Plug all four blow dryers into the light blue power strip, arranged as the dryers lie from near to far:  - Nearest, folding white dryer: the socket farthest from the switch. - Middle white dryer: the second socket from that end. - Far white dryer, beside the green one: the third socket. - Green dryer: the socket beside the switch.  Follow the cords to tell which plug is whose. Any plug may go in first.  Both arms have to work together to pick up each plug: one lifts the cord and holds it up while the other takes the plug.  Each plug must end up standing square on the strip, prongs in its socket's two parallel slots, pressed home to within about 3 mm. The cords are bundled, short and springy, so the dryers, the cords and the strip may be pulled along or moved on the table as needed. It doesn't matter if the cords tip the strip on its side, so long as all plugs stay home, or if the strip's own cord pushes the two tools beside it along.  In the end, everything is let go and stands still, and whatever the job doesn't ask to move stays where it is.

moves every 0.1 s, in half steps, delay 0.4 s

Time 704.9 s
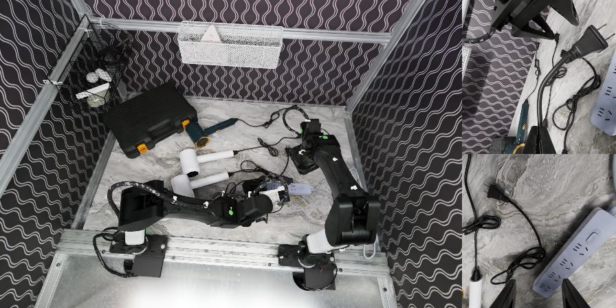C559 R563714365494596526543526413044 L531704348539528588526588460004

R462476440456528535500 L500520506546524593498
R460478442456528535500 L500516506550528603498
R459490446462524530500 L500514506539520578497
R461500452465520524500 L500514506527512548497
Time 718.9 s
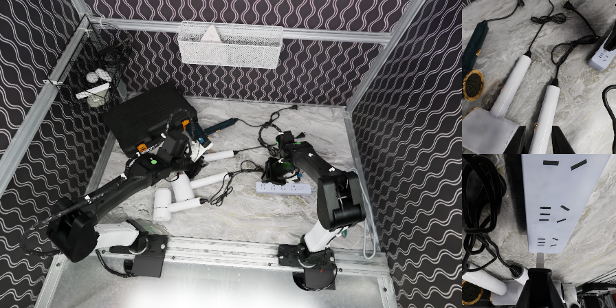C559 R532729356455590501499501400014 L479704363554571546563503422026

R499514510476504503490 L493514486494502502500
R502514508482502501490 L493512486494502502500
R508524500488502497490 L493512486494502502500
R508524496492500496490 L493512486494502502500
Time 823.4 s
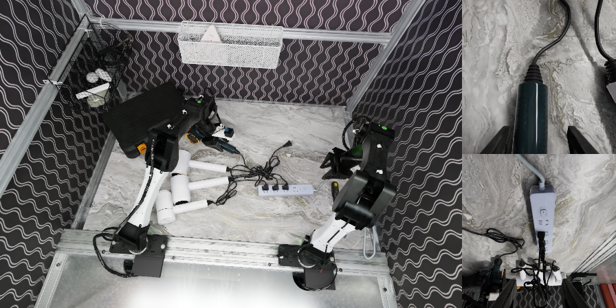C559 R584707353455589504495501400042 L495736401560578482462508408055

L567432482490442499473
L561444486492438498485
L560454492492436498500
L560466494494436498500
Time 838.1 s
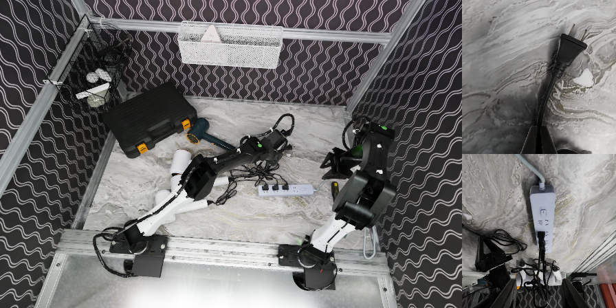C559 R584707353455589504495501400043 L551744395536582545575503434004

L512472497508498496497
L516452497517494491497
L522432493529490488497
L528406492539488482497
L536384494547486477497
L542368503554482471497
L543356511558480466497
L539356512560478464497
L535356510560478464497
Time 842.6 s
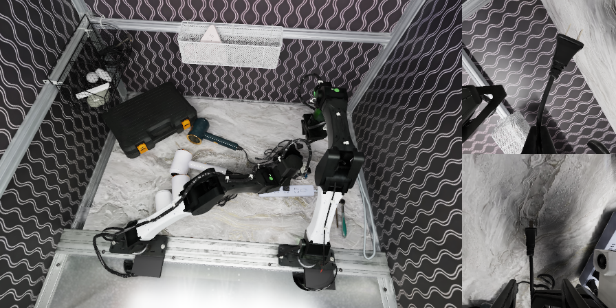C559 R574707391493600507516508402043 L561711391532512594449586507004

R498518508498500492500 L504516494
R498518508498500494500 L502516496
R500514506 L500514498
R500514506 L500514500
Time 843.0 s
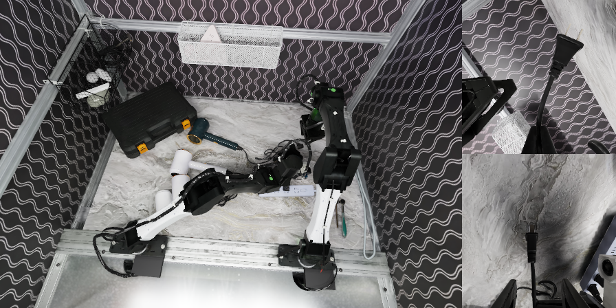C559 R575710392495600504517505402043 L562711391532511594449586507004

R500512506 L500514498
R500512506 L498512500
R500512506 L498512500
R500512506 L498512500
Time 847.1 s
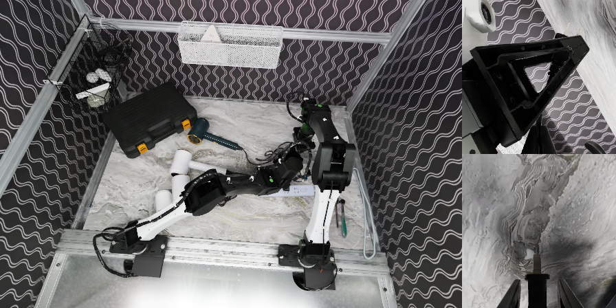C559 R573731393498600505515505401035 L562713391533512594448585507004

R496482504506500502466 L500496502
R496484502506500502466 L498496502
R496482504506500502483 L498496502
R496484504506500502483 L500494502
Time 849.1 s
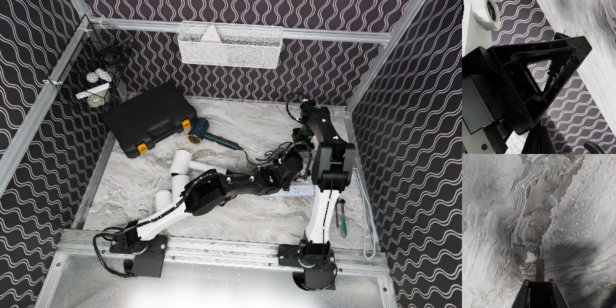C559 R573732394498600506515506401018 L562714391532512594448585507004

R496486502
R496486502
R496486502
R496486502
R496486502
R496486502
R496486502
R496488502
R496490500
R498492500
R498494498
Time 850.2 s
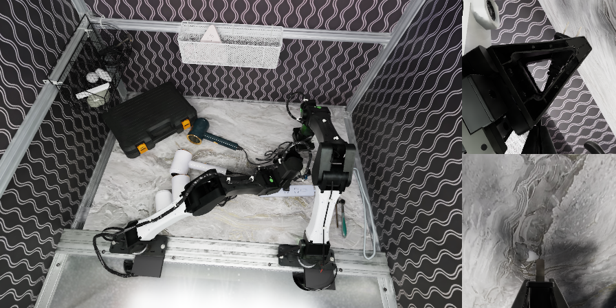C559 R573732394498600507515508401018 L562713391532511594449586507004

R498494498
R498494498
R498494498
R498494498
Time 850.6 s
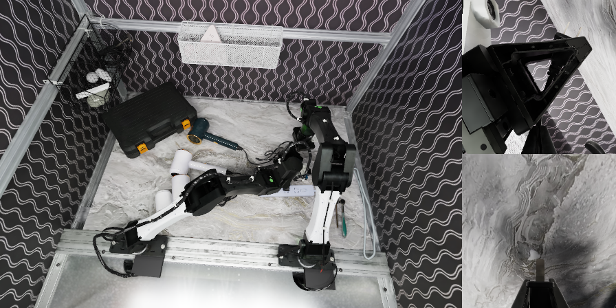C559 R573731394498600508515509401018 L562712391532511594450586507004

R498496498
R498496498
R498496498
R498496498
R498496498
R498496500500500502514
R498496498500500502511
R498496500500500502509
R502504500 L498492502
R504514498 L498486502502498494497
R506518498494500498500 L498486502502498494497
R504514498496500494500 L498486504502498494497
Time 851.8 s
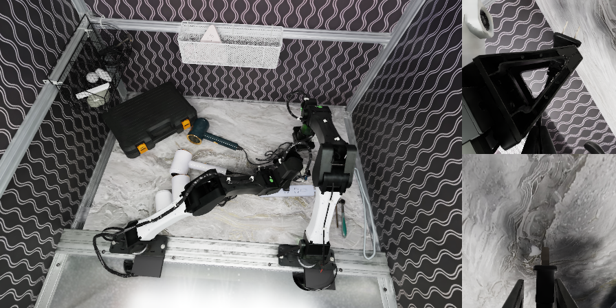C559 R572729394496599510515510402029 L562714390533513593447585507004

R500510498495500490500 L498486504502496494497
R500506500497500486500 L498484504502496492497
R504504500497502484500 L498482504504496492497
R506504500497502488500 L500480504503498490497
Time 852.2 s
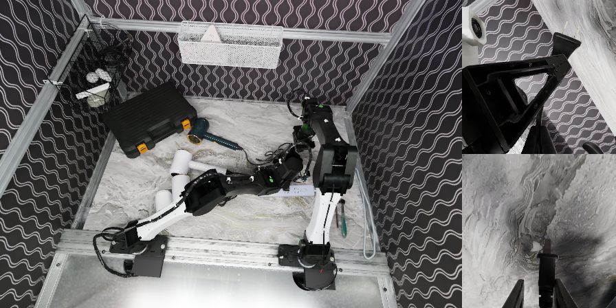C559 R571728394496599511515511402029 L562715390533514593446584507004

R506506500498502492500 L500480504503498490497
R506510500496502494500 L500480504503498490497
R506510500496500494500 L500480504503498490497
R506512500496500494500 L500480504503498490497
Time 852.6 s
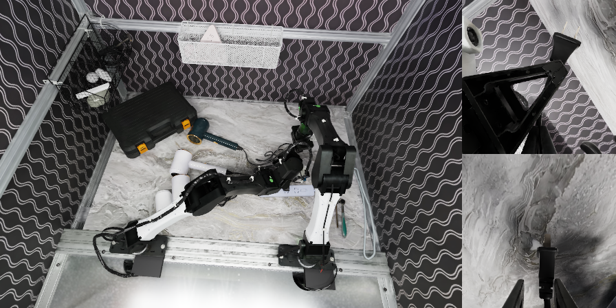C559 R570727394499599511515511402029 L562715390533515593445584506004

R506512500496500494500 L500480504503498490497
R506512500496500494500 L500480504503498490497
R506512500496500494500 L500480502504498492497
R506512500496500494500 L502480502504498492497
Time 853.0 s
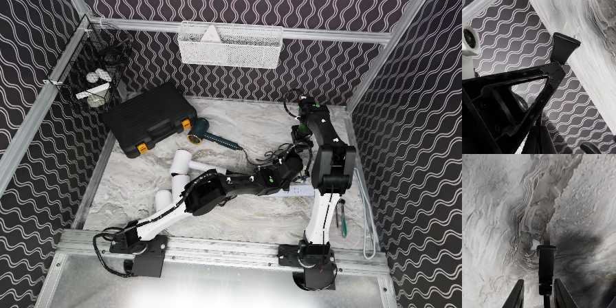C559 R570727394500599511515511402029 L562715390533515593446584506004

R504512500 L500482502504498492497
R502512502 L500484502504498494497
R502514500 L500484502504498494497
R502514500 L500486502502498494497
R500516500 L500488502
R500516500 L500488502
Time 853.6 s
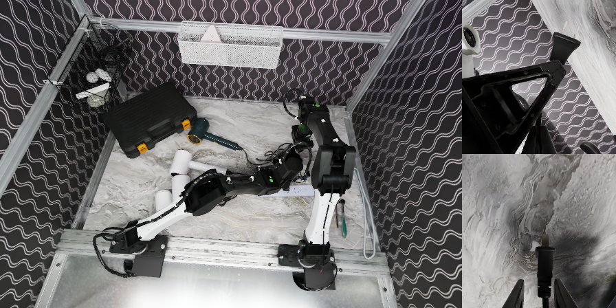C559 R571726394502599511515510402029 L562715390533514593447584506004

R500516500 L500486502
R500516500 L498488502
R500516500 L500488502
R500516500 L500488502
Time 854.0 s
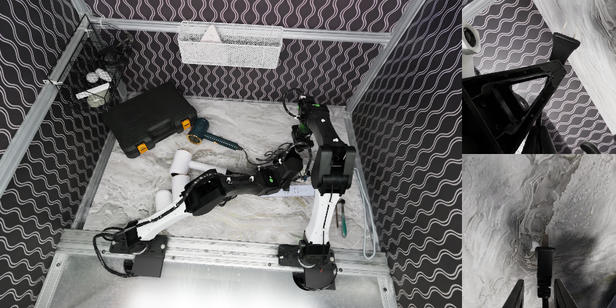C559 R571726394503599511515510402029 L562715390533514593447585506004

R500516500 L500488502
R500514500 L500488502
R500514500 L500488502
R500514500 L500488502
R500514500 L500488502
R500514500 L500488502
R500512500 L500488502
R498508500 L502490502
R498506500 L504488500
R498504500 L504490500
R498504500 L504490500
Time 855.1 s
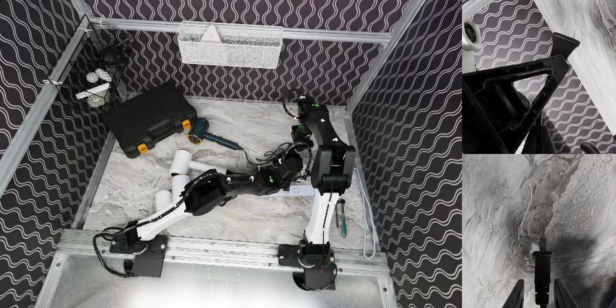C559 R571727394503599510515509402029 L562715391532513594448585506004

R498504500 L504490500
R498504500 L506490500
R498504500 L504490500
L504490500
L506490500
L506490500
L506490500
L506490500
L506490500
L506490500
L504490500
L504490500
L504490500
L504490500
R498502498500500502472 L504490500
R498502498500500502472 L504490500
R500500498500500500488 L504494498
R500500498498500500488 L504494498
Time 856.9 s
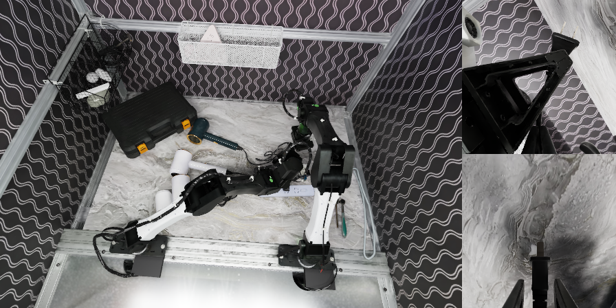C559 R571728394503599509515509402029 L561714391531513594448585506004

R500500498498500500488 L504494498
L504494498
L504494498
L504494498
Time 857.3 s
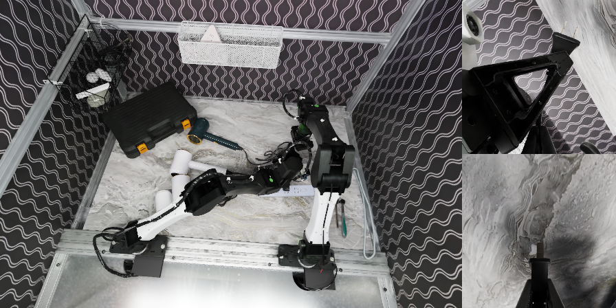C559 R571728394503600509515509402013 L561714391531513594448585506004

L504494498
L504494498
L504494498
L504494498
L504494498
L502494498
L502494498
L502494498
L502494498
L502494498
L502494498502500498531
L502494498502500498531
L504492498502502498522
R484506493 L508492498
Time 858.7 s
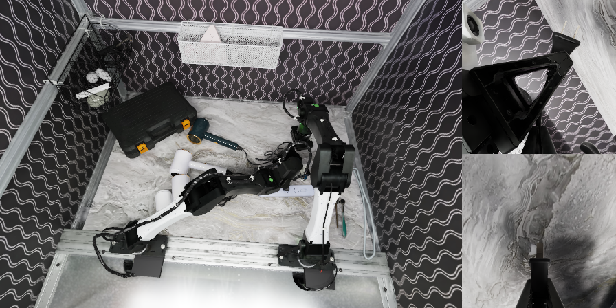C559 R571728394503600509515508402013 L561714391531513594448585506004

R484502493 L508502496
R486500493 L508504494498506504500
R486500493 L508504494498506504500
R486500493 L508504494498506504500
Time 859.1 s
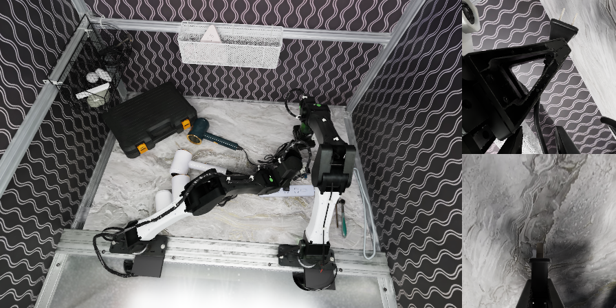C559 R574728395504599510514509401013 L560713392530511595449586506033

R486498495 L508504494498506504500
R486498495 L508506494498506504500
R486498495 L508506494498506504500
R486498495 L508504494498506504500
R486498495 L508504494498506504500
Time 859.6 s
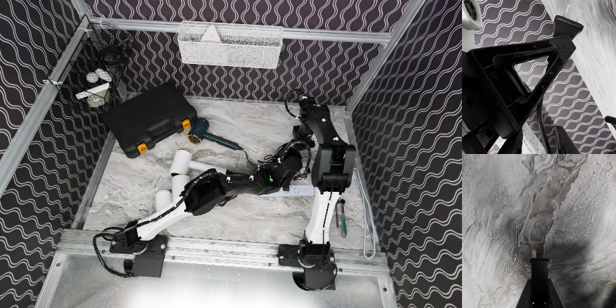C559 R573728395504599510514509401013 L560713392529511595450586506033

R486498495 L508504494498506504500
R486498495 L508506494498506504500
R486498495 L508506494498506504500
R486498495 L508506494498506504500
R486498495 L508506494498506504500
R486498495 L508506494498506504500
R486498495 L496502470498506504493
R486498495 L483498447498506504493
R488498495 L477472451496504498500
R502494502 L482446463494504492500
R515492509506504500490 L487420483491502485500
R519492511508504498490 L484400497491500481500
R523492513508504496490 L486404499493500482500
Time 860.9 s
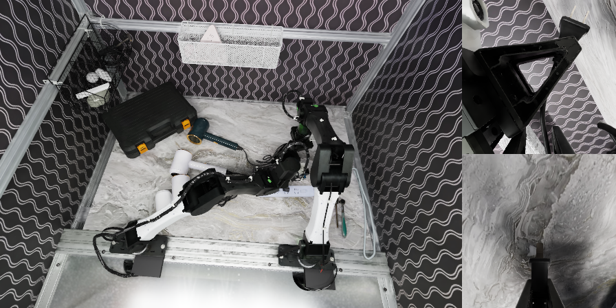C559 R570729393503600507516507402013 L558712390530510595451587506027

R525492513508504494490 L486382507495498478500
R527490512508504492490 L485358513496496472500
R529490514508504492490 L485358515498494472500
R523486485504506504490 L485362511492488438500
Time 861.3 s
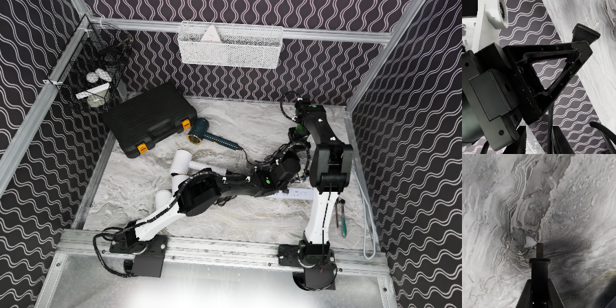C559 R568729392499600506517506402013 L557709387531514594454589502027

R517480453501506514490 L485370509484482407500
R517478449501506516490 L481382509484480407500
R522468439501508522490 L481388509479478393500
R522464429500506526490 L479396511475474383500
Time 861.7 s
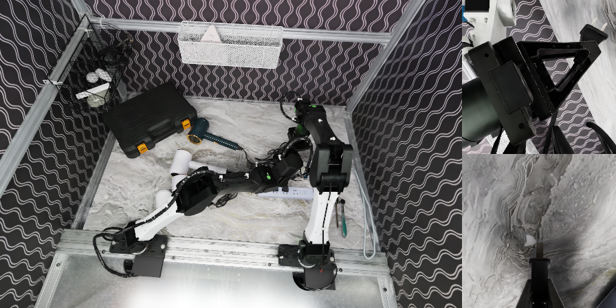C559 R567729392497600506516506402013 L558707387532519593457590497027

R520468431497502524490 L473406520478476397500
R519472453497498514490 L471412524485480425500
R512478471498494506490 L468418528495482452500
R511482477498494502490 L466428530500484470500
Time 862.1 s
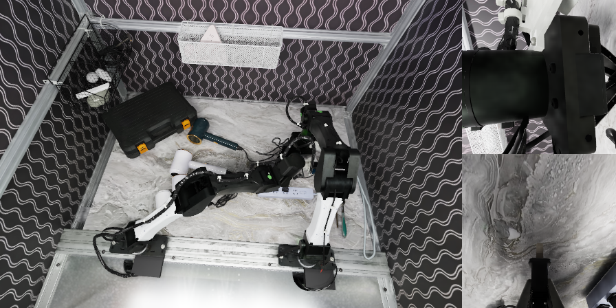C559 R567729385487599506511507401013 L560702385533518593494598484027

R522480493 L465452524501486488500
R528478502508500494490 L467472518500488498500
R530478504508500494490 L469482516498488504500
R530478506509500491490 L469484516498488504500
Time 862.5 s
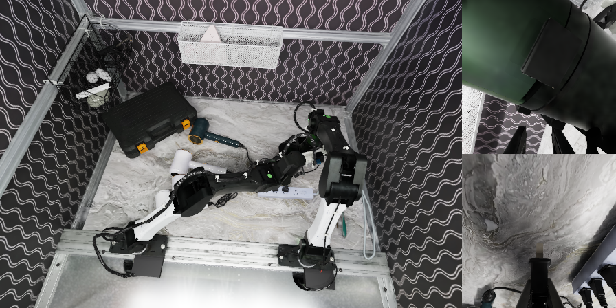C559 R566727377477597502510504401013 L561696385535514593529592476027

R530478506509502491490 L469484516498488506500
R532478506509502491490 L469486516498490506500
R532478506509502491490 L469486516498490508500
R533478508509502491490 L469488516498490508500
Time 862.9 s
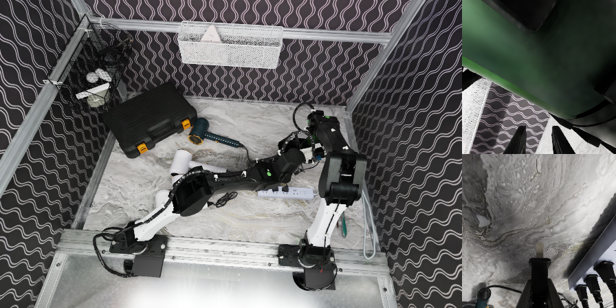C559 R566727376475597501511503401013 L561693385535511593535591476027

R533478508509502491490 L467488516498488508500
R533478508509502491490 L467488516498488508500
R532478506509502491490 L467488516498488508500
R533478508509502491490 L467488516498488508500
R528480506509502491490 L467488516498488508500
R528480506509502491490 L469488516500488508500
R528480506510502493490 L473490512500490506500
R528480506508502494490 L482498507500494506500
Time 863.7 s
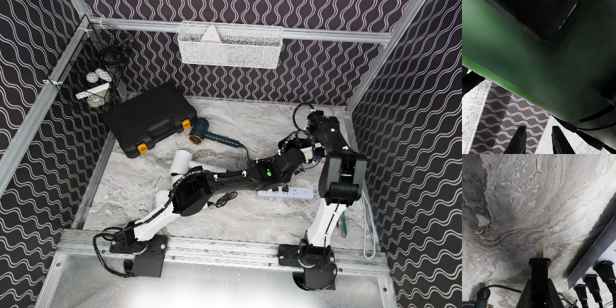C559 R566727376475597501511503401013 L562692385535511593535590476027

R526482506508502494490 L490508503498496506500
R528482506508502492490 L494514500498498508500
R528482506508502492490 L494514500498498508500
R528482506508502492490 L494512500498498508500
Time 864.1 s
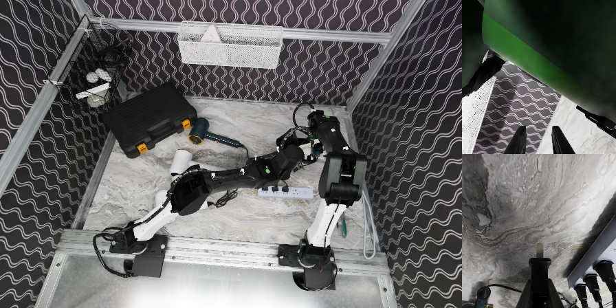C559 R566727376475597501511504401013 L559689387531511594536590477027

R528482506508502492490 L494512500498498506500
R528482506508502494490 L494512500498498506500
R524482507508502494490 L494510500498498506500
R522484507508502494490 L494510500498498506500
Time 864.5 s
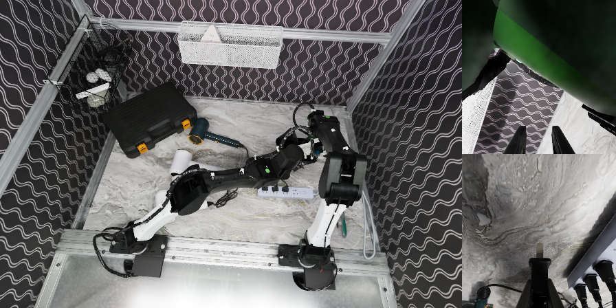C559 R566727376475597501511504401013 L558689387531511594536591477027

R518486507506502494490 L494510500498498506500
R518486507506502494490 L494510500
R518486507506502494490 L494510500
R520486507506502496490 L496508500
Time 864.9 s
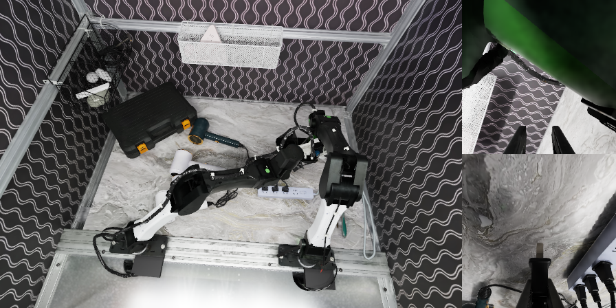C559 R566726376476597502511504401013 L558689387531511594535591477027

R518486507506502496490 L496506500
R516486507506500496490 L496506500
R514486507506500496490 L496506500
R514486507506500496490 L496506500
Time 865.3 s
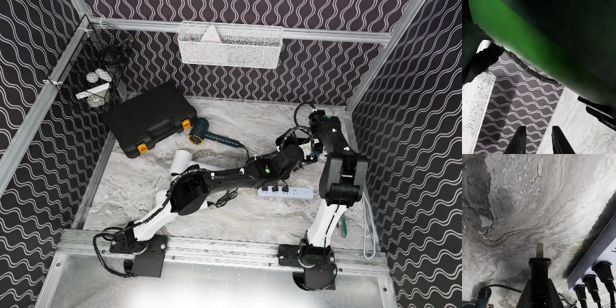C559 R567726376476597502511504401013 L558690387531512594535591477027

R512486507506500496490 L496504500
R512486507506500496490 L496504500
R512486507506502496490 L498504500
R512486507506500496490 L496504500
R512486507506500498490 L496504500
R512486507506502498490 L498504500
R512486507506502498490 L498504500
R512486507506502498490 L468502502
R510486507506502498490 L438500504498498500500
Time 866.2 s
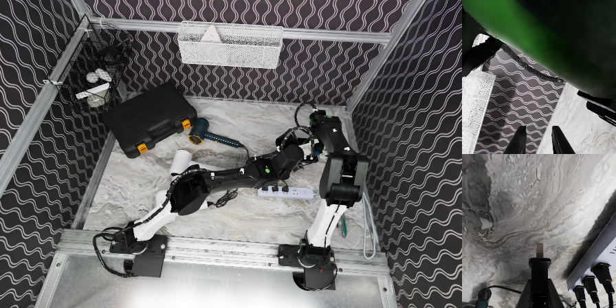C559 R567726376477597502511504401013 L558690387530512594534591477027

R510486507506502498490 L434500506
R510488507506500498490 L430492508493500490500
R508492508 L432496506487500485500
R508492508 L434510502483502487500
R508492508 L432514502477502483500
R508492508 L426526500469502484500
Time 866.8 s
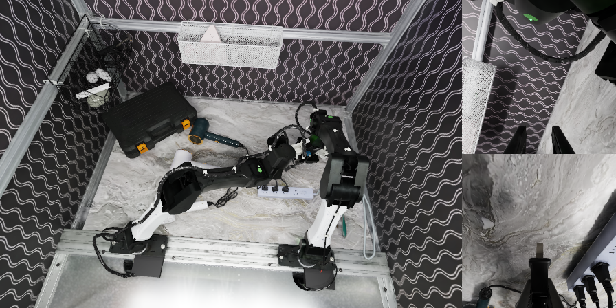C559 R568726376477597502511505401013 L549690388528515595533592476027

R508492508 L438536498469502488500
R509490481502504506490 L436540498465500486500
R509486457503508516490 L434546496461502484500
R505488450501508518490 L442552494463502490500
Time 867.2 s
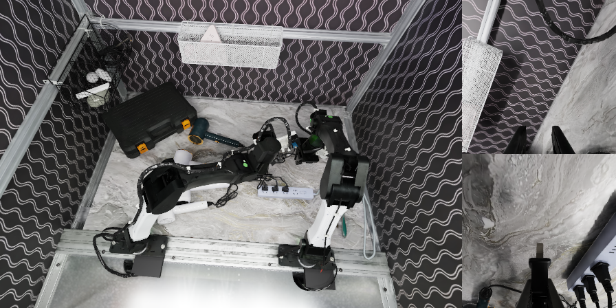C559 R568726376477597503511505401013 L536686389528518594542586471027

R496494442499508522490 L434550494461502488500
R488502441498508526490 L431548492457502487500
R485506447498506526490 L439552490461502490500
R483506451500506526490 L435550488459502488500
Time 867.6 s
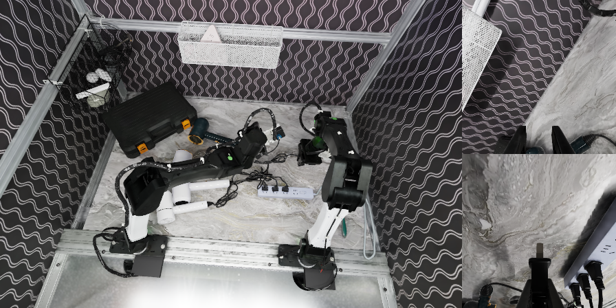C559 R570724373475597504508506401013 L524685390528528592551577461027

R481506451500506526490 L433554482457502487500
R479508455499506524490 L441558482459504490500
R480510463501506522490 L437556478459504488500
R480512467501504522490 L436556470457504487500
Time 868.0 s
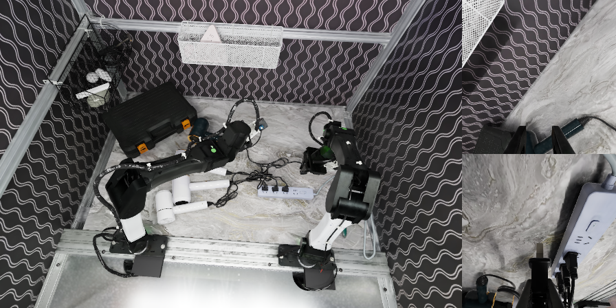C559 R570723363466594505502506400013 L513685391529539588559564452027

R480514473501504520490 L442560467459504488500
R483514479501502516490 L440556466459504486500
R483514487503502514490 L438558462457504485500
R485514489503502512490 L442558461459504488500
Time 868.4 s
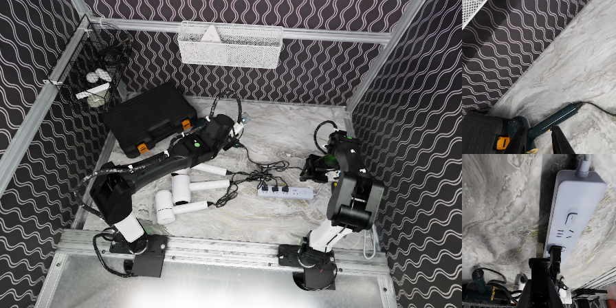C559 R569723356458590506497505400013 L501686390532549581566550444027

R488512493503502510490 L442556461457504489500
R490510495503500510490 L450554461459506488500
R490508497502500508490 L454556461461506488500
R490508497500500508490 L466554464465508492500
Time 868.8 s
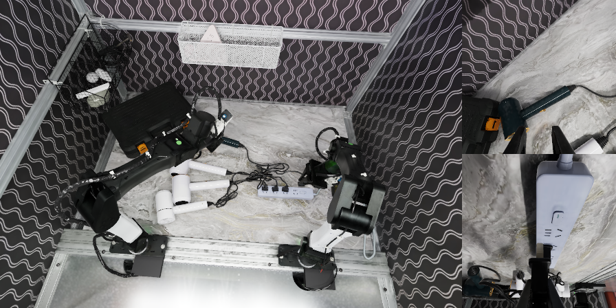C559 R568725352453588506495504400013 L489688388535557574572534439027

R490506497500500508490 L478550465470508494500
R490506497500500506490 L482548469474508496500
R492506496500500506490 L482548471476508495500
R492506496500500506490 L482544475478506497500
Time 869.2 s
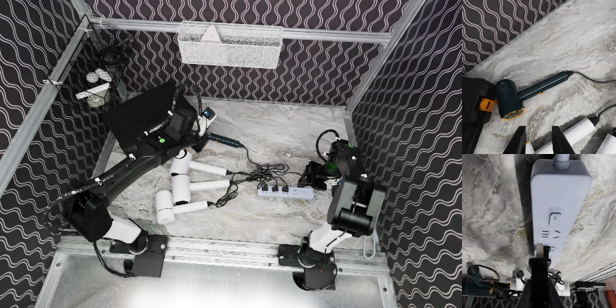C559 R567726352452587507495505400013 L479689385538564567576520438027

R492506496500500506490 L487542477478506497500
R492506496500500506490 L491540479480506499500
R492506496500500506490 L491540479482506499500
R492504498 L489538479482506499500
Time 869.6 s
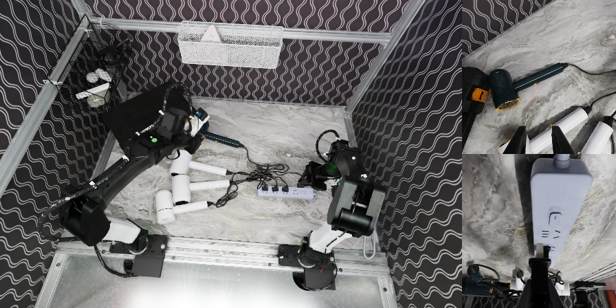C559 R567726352451587507495505400013 L474690383541567562576512436027

R494502500 L491538481482506499500
L495538482484506499500
L501538482486506501500
L503536484488506503500
